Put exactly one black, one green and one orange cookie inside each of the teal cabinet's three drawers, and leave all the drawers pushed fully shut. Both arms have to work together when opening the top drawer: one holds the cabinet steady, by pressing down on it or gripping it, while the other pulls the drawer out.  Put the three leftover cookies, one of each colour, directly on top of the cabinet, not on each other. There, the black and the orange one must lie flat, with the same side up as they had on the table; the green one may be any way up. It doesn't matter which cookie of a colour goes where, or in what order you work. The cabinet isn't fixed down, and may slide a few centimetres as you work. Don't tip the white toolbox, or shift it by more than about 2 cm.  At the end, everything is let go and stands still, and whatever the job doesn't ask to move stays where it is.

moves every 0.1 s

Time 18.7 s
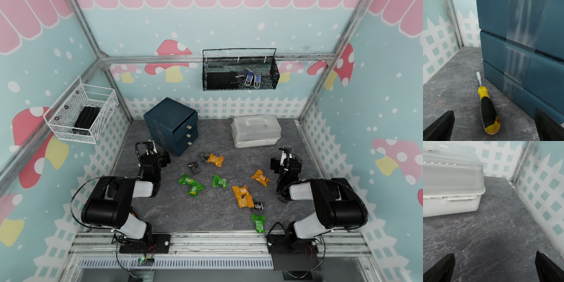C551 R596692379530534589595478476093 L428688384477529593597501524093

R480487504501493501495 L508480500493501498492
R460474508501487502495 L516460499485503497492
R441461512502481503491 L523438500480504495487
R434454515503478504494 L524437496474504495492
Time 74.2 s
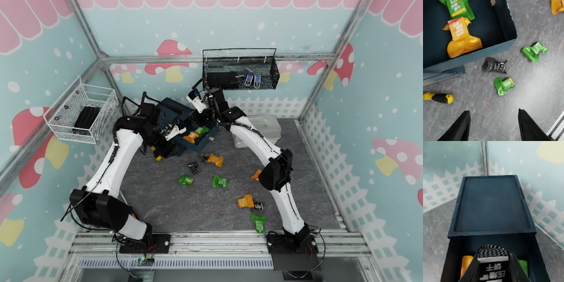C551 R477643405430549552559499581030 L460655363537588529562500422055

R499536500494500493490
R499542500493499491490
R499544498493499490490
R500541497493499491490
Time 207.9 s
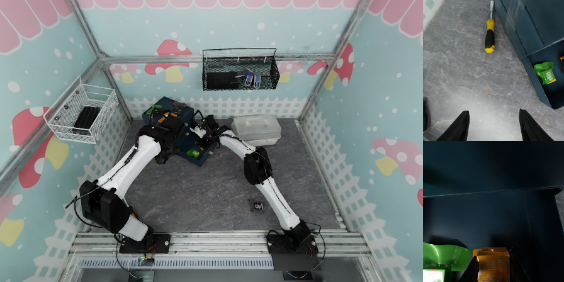C551 R481706415447577535557501582030 L448665364473589537583502556058

R499497501
R500498501501498499515
R500498501501498499515
R500500500500499499513
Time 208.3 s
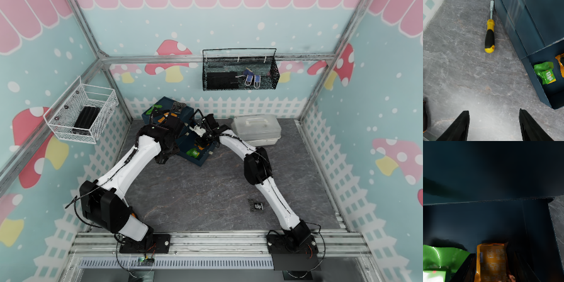C551 R480704416446576537556500583043 L448665364473589537583502556058

R502504497
R503508496
R502507497
R502487496500500501500
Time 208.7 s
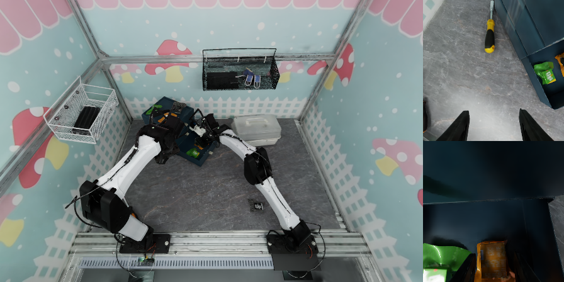C551 R480704415447577536555500583043 L448665364473589537583502556058

R503466495502500504500
R504445493504500506500
R502416494507500510500
R499414499509500511508
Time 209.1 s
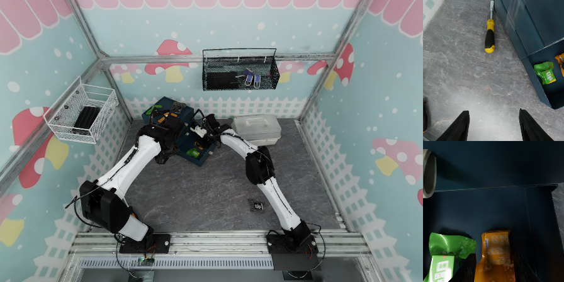C551 R482699412447577535555500583045 L448665364473589537583502556058

R507427489508498510508
R517454479504497506505
R522472473501496504500
R514471484504497505500
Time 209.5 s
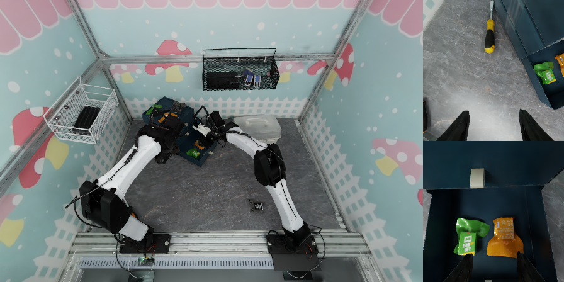C551 R487692404445577533553502585051 L448665364473589537583502556058

R511466491506497506508
R509465493507497506508
R509467491506497506500
R508468492506497506500
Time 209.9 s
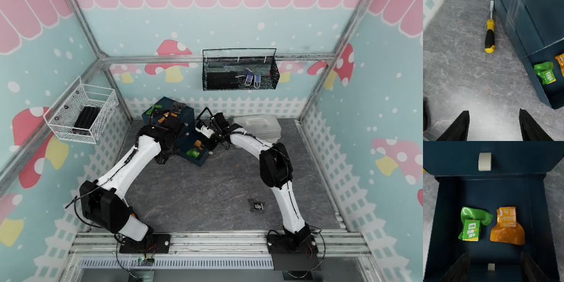C551 R491691400444577532551502586058 L448665364473589537583502556058

R506469494506498506500
R505470495506498505500
R505471495505498505500
R505471495505498505500
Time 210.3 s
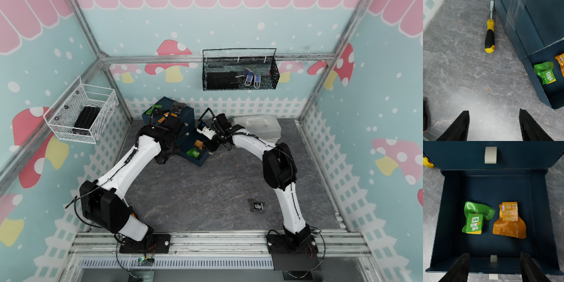C551 R493690398444577531550502587058 L448665364473589537583502556058

R506472495505498505500
R505472497505498505500
R502472499505499506500
R500472500505499506500
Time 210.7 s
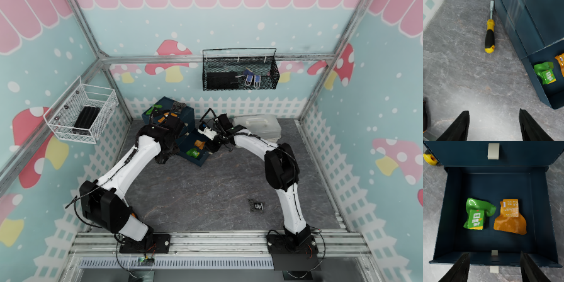C551 R494690397444577531549501587058 L448665364473589537583502556058

R500473500505499505500
R500473501505499505500
R500473501505500505500
R500475501504500505500
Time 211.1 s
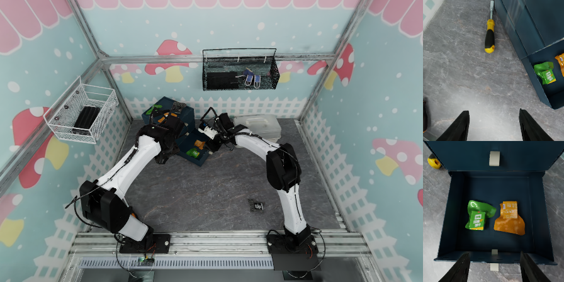C551 R494686397442575532549500587058 L448665364473589537583502556058

R499483501503500504500
R499494501
R500504500
R501508499
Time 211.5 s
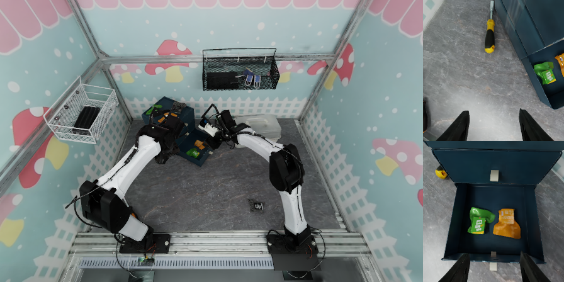C551 R494681397439572534548499588058 L448665364473589537583502556058

R501507499
R500506500
R500504500
R500503501
R500504501
R500503501
R500503501
R500503501
R500503501
R500503500
R500503500
R500503500
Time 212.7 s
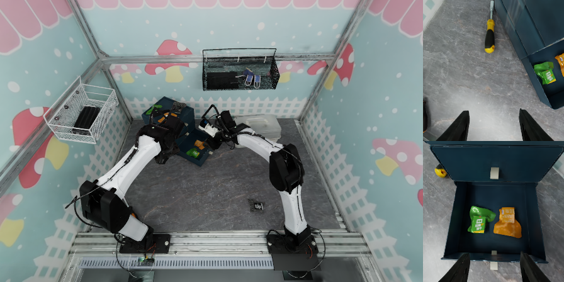C551 R494682397439572534548500587058 L448665364473589537583502556058

R500502500
hold
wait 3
R503499499500500499500
R512499495500498497500
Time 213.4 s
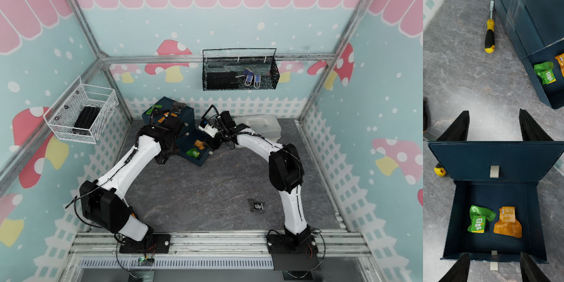C551 R494683397440572533548500587058 L448665364473589537583502556058

R527498488500496494500
R545497478500493491500
R560493464501490489500
R568483453502486489500
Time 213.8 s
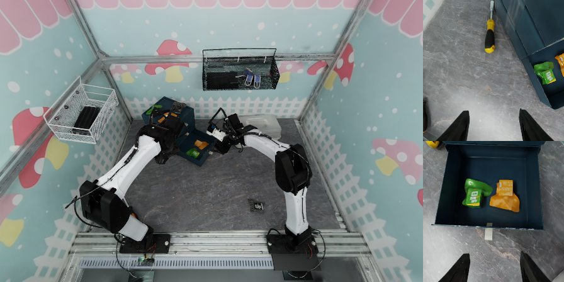C551 R509687391446579529546499589058 L448665364473589537583502556058

R570480442503483489500
R571486431502480489500
R571497420499478489500
R568506411497476490500
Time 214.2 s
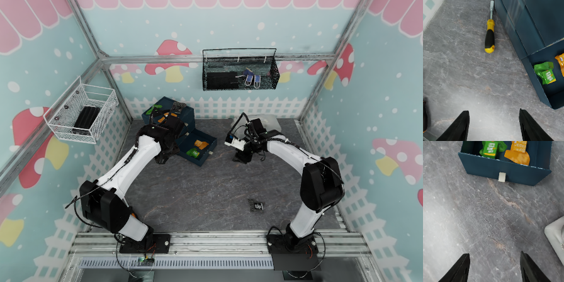C551 R533684373452585523533494594058 L448665364473589537583502556058

R562511406496475491500
R554513403496475494500
R544515405495475496500
R535516410495477498500
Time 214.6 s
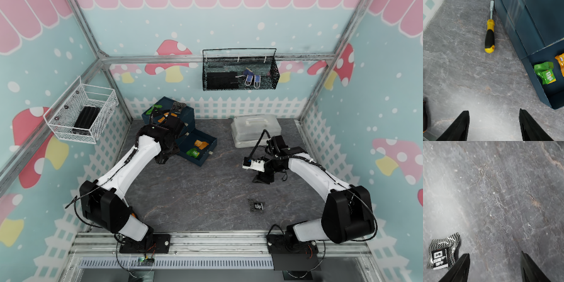C551 R551689346456589512515495599058 L448665364473589537583502556058

R526517418495479500500
R518516427495481501500
R511513440495484502500
R505508456496488503500
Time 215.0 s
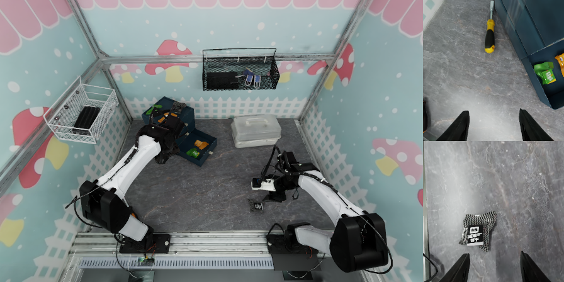C551 R558694328456590503501497600058 L448665364473589537583502556058

R501504471496492503500
R499501480496494503500
R498499484496496502500
R498499485496497502500
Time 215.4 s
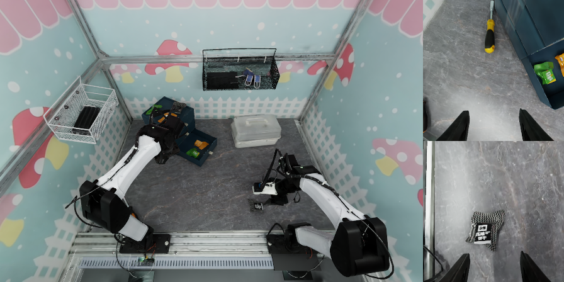C551 R559695326456590502497497600058 L448665364473589537583502556058

R498500485496498502500
R498499486496498502500
R498500487497498502500
R499500491498499501500
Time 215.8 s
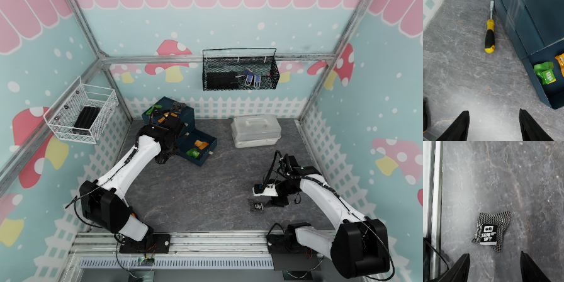C551 R558694323454589499495499600058 L448665364473589537583502556058

R500500494
R500500498
hold
hold
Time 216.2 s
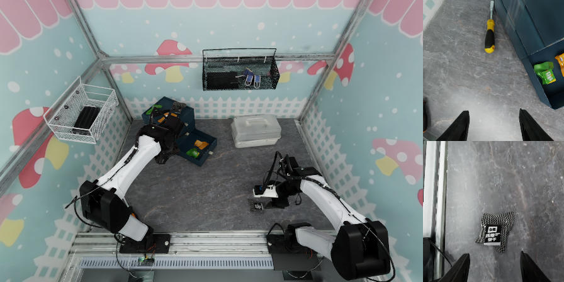C551 R558694322454589498495500600058 L448665364473589537583502556058

hold
R498512500500503500500
R495523499500506500500
R493531500500509500500
R490530505503510500500
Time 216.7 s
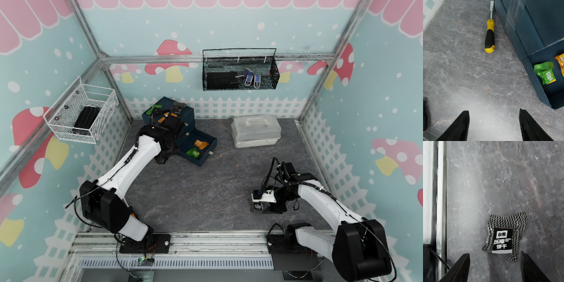C551 R557702318454589496499504600058 L448665364473589537583502556058

R491525511505508500500
R491522514506507500500
R492519517506505500500
R493520515505504500500
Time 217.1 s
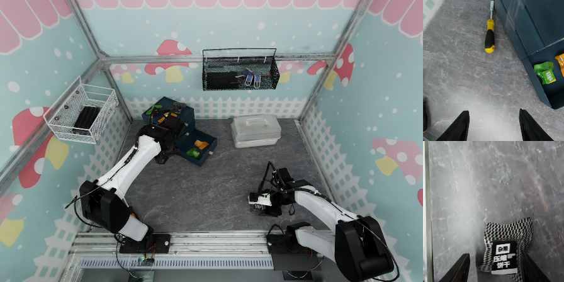C551 R555709319453588500503502600058 L448665364473589537583502556058

R496516512503503499500
R498509511503502499500
R498501512505501499500
R499500510504501499500
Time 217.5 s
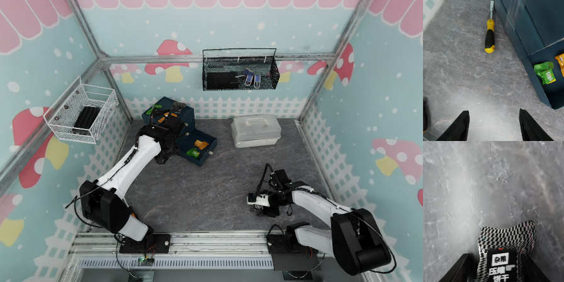C551 R554712319453588500505503600058 L448665364473589537583502556058

R499500508503501499492
R500500507503501499492
R500501506502501498495
R501501504
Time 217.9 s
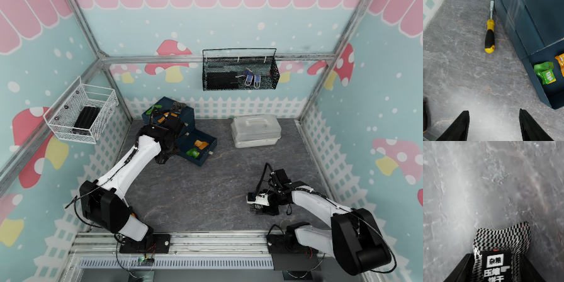C551 R554712321453588502505501600051 L448665364473589537583502556058

R501500503
R501500502
R500499501501500500491
R500499501501500500491
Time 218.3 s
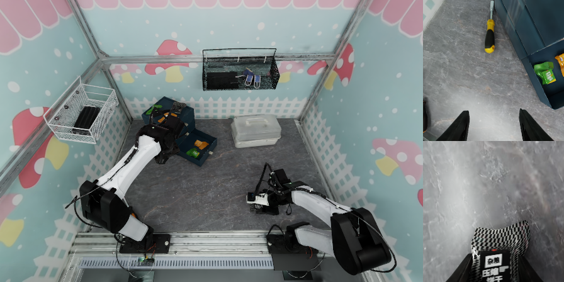C551 R554713321454589502506500600045 L448665364473589537583502556058

R499499501501500500495
hold
hold
hold
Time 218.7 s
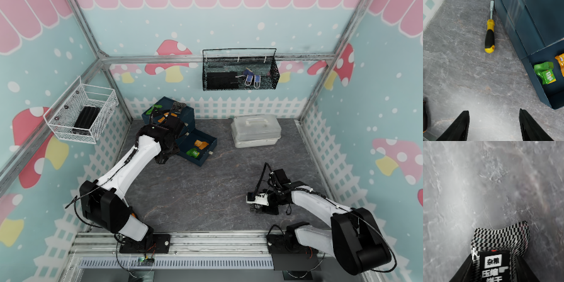C551 R554713321455589503506500600043 L448665364473589537583502556058

R500499501500500501460
R500499500500500501460
R500500500500499501472
R500499500500499501472
R500499500500500501472
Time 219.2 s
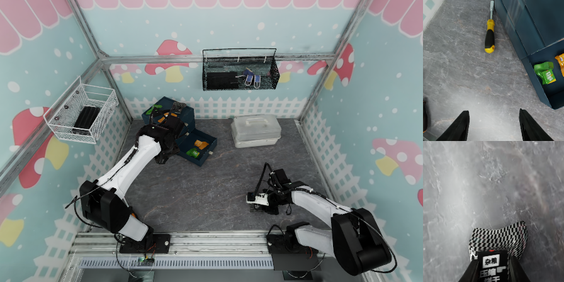C551 R554713321454589503506500600030 L448665364473589537583502556058

hold
hold
R502486499
R505473499
R507460499
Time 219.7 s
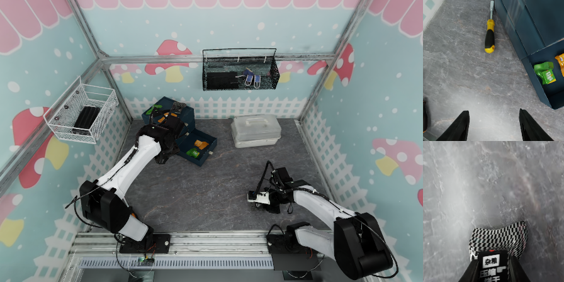C551 R555708323454589505506497600030 L448665364473589537583502556058

R508455496
R506471490495498500490
R504487486493498499490
R501500485493498499490
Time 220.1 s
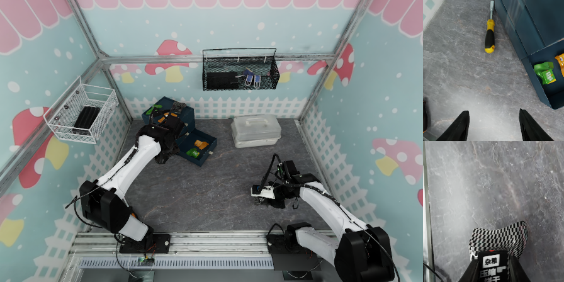C551 R557698323454588506506496600030 L448665364473589537583502556058

R501502489495499499490
R500501493497499500490
R500501495
R500501496
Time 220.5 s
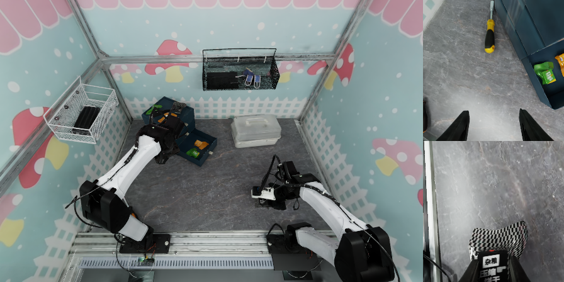C551 R557698322454589503505499600030 L448665364473589537583502556058

R499500498
hold
hold
hold
R487488514500503501490
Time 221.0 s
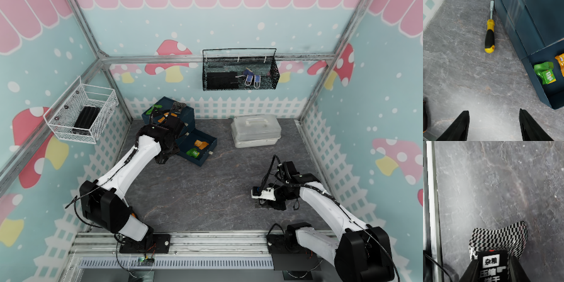C551 R557698321454589502505500600030 L448665364473589537583502556058

R474476528500505502490
R462463543501508503490
R459459550502512504490
R459460551501514504490
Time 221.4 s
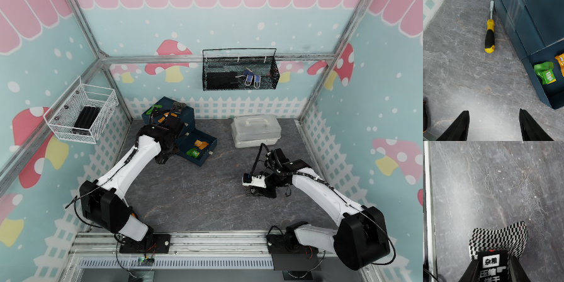C551 R545688332451587503507501600030 L448665364473589537583502556058

R460459551502514503490
R460461552501514503490
R460463551501514502490
R466471546501514502490
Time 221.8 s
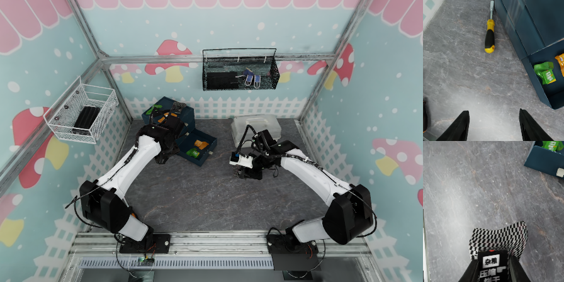C551 R531675347447585508516501599030 L448665364473589537583502556058

R470478541501513501490
R474483537501512501490
R482488529502509500490
R480490530502509500490
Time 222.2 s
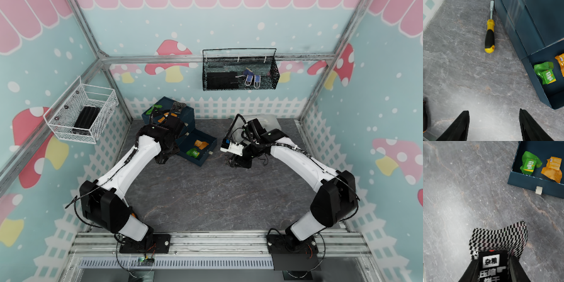C551 R523670357447584511524503597030 L448665364473589537583502556058

R478492533503509500490
R471491539504509501490
R478494532504508501490
R478496534504509501490
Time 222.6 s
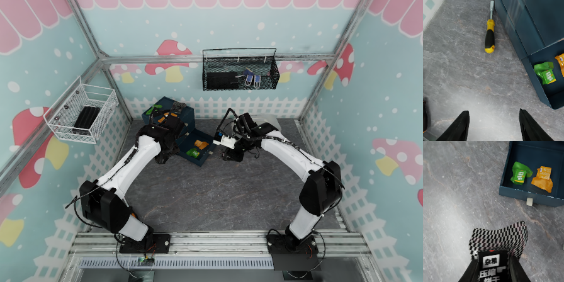C551 R515669364447584513529504596030 L448665364473589537583502556058

R475497537505509502490
R469498543506509502490
R475500536505508502490
R476503535505508502490
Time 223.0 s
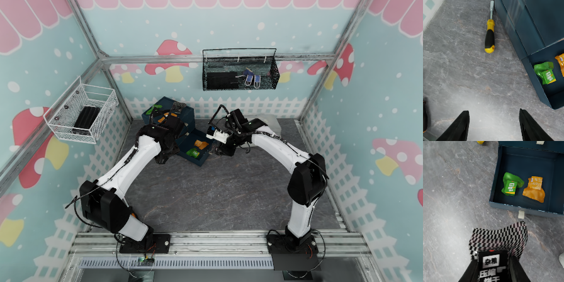C551 R508671373447583515534504594030 L448665364473589537583502556058

R475505537506509503490
R469507543507509503490
R475506536507508502490
R475507537507508502490
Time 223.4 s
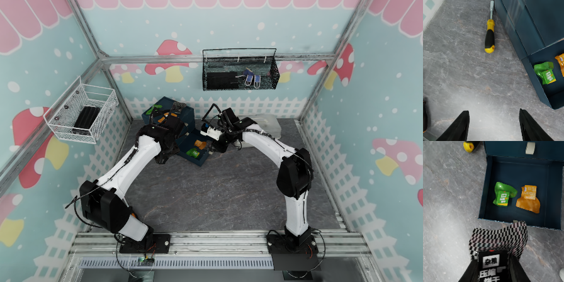C551 R500675381447583518539505592030 L448665364473589537583502556058

R474507538507508503490
R469509543508508504490
R475508536507507503490
R476510534506508503490
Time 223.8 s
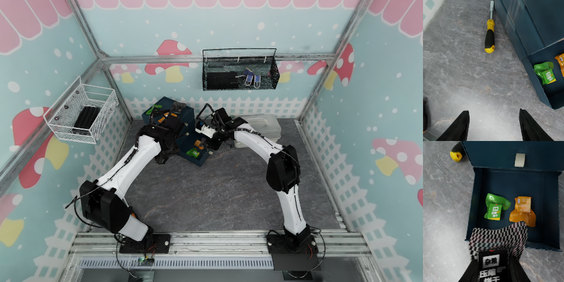C551 R493680389446582521543504590030 L448665364473589537583502556058

R474509537507508503490
R469509542508509503490
R475508535507507503490
R480517528505507500490
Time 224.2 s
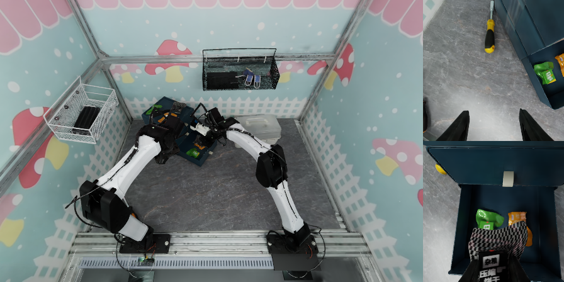C551 R486685397446580525546503589030 L448665364473589537583502556058

R484523524504506499490
R487527522503506498490
R491533516502505496490
R494532512502504495490
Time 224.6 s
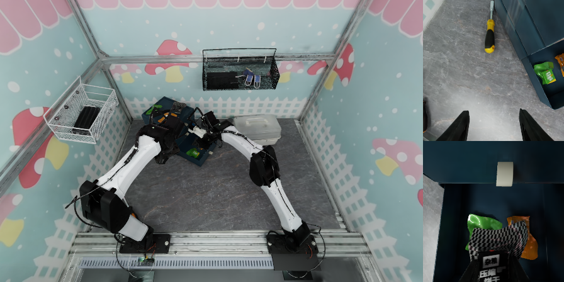C551 R483695401449582525549504587030 L448665364473589537583502556058

R495527512502503496490
R494521512503503497490
R495519511503503497490
R496512510504503497490
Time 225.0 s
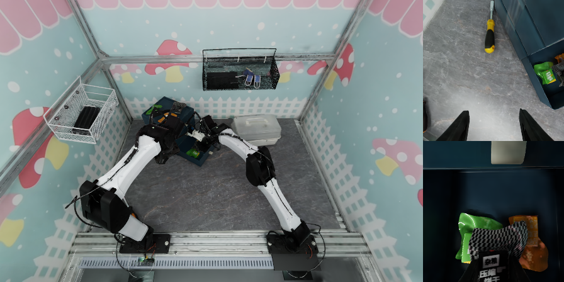C551 R482702401452585523549504587030 L448665364473589537583502556058

R497506509504503498490
R497501509505503499490
R497499509505503500490
R497499509505503500515
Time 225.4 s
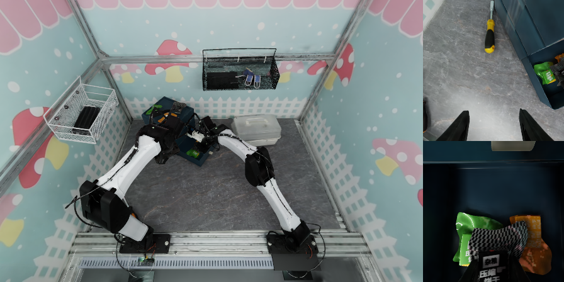C551 R482704401453585524549503587030 L448665364473589537583502556058

R497499509505502500515
R497499508504502500514
R498500506503501500500
R499500504
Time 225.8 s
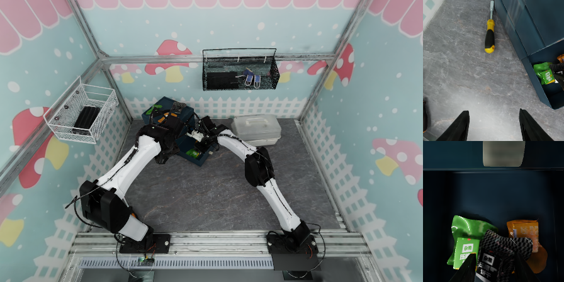C551 R481703403454585527551500586043 L448665364473589537583502556058

R499501503
R502481501503500506500
R504460499506500511500
R515447492509500517500
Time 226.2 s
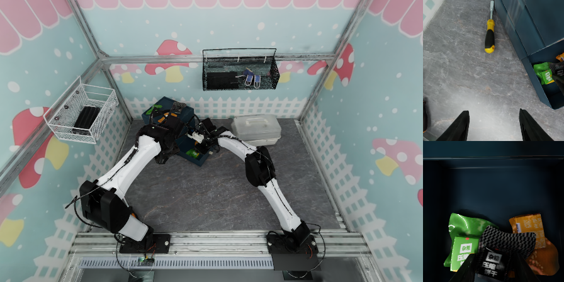C551 R482705401453584527551500586043 L448665364473589537583502556058

R521426491514500523500
R514430498514500521500
R517443502515500522500
R521463497514499521500
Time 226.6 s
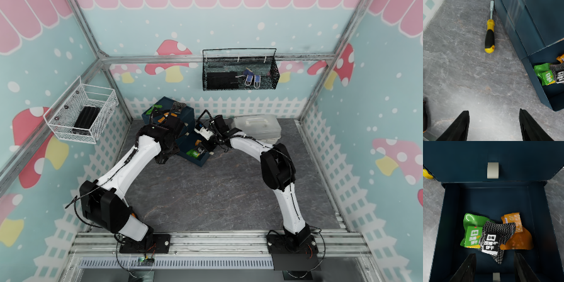C551 R489691398440571537552500585043 L448665364473589537583502556058

R530483484510498518500
R528486485512498519500
R524481492516498521500
R523487491514498520500
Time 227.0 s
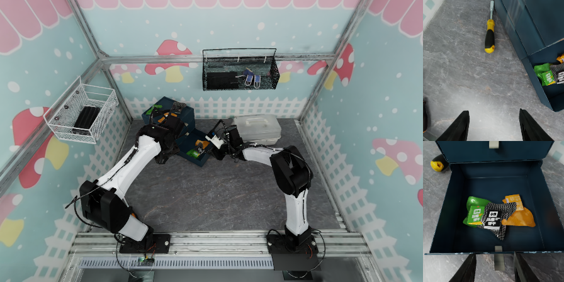C551 R500696392432561541553502585043 L448665364473589537583502556058

R514485496512498515500
R503483501511498513500
R497481505511498511500
R497489502508497508500
